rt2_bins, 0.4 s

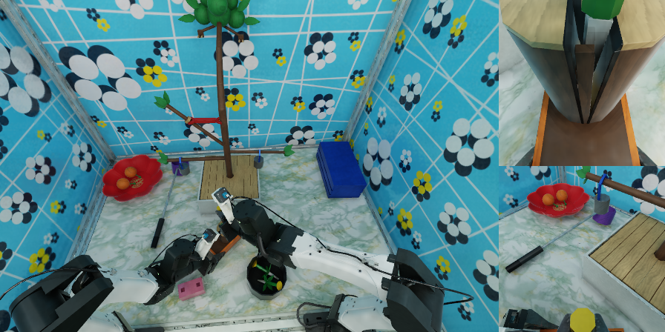R 288 20 224, 68 60 -42, 67 -74 2, 14. L 249 56 43, 57 -62 -54, -74 -67 -1, 62. Camera -65 -43 839, 65 -4 -76, -7 -100 -1

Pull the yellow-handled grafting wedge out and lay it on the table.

0 128 128 137 125 129 128 255 127 128 128 128 128 128 100
